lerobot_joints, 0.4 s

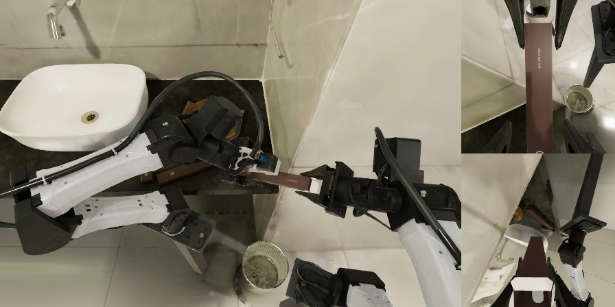R joints 17 50 47 -56 -44 106, 154 -56 204, 14 78 -61, -94 -10 -34, 36. L joints -35 42 42 -45 23 49, 153 46 192, 31 -69 -65, -93 -9 -35, 51. Camera -146 -15 705, 51 24 -83, 41 -91 0
{"right_j1.pos": 17.3, "right_j2.pos": 50.3, "right_j3.pos": 47.1, "right_j4.pos": -56.0, "right_j5.pos": -44.5, "right_j6.pos": 105.7, "right_grip.pos": 39, "left_j1.pos": -35.0, "left_j2.pos": 41.9, "left_j3.pos": 41.6, "left_j4.pos": -45.3, "left_j5.pos": 22.9, "left_j6.pos": 49.1, "left_grip.pos": 56}

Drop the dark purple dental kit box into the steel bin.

{"right_j1.pos": 18.0, "right_j2.pos": 49.0, "right_j3.pos": 48.7, "right_j4.pos": -56.4, "right_j5.pos": -46.1, "right_j6.pos": 107.7, "right_grip.pos": 27, "left_j1.pos": -35.0, "left_j2.pos": 41.9, "left_j3.pos": 41.6, "left_j4.pos": -45.3, "left_j5.pos": 22.9, "left_j6.pos": 49.1, "left_grip.pos": 56}
